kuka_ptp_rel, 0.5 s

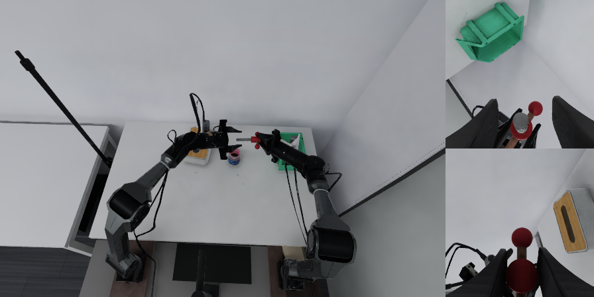R joints -4 89 -62 89 47 -12, 421 -166 280, 68 68 -28, -25 -15 -96, 23. L joints -32 111 -101 -48 36 -82, 424 -81 269, 43 -77 -47, 79 6 61, 44. Camera -87 -33 1006, 53 1 -85, 4 -100 2

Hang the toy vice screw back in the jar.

R: PTP_REL {A1 1.07, A2 0.75, A3 -1.10, A4 -2.54, A5 -0.68, A6 -0.13}
R: GRIP(0.0)
L: PTP_REL {A1 7.93, A2 -7.45, A3 6.25, A4 -0.49, A5 4.39, A6 1.46}
L: GRIP(45.3)
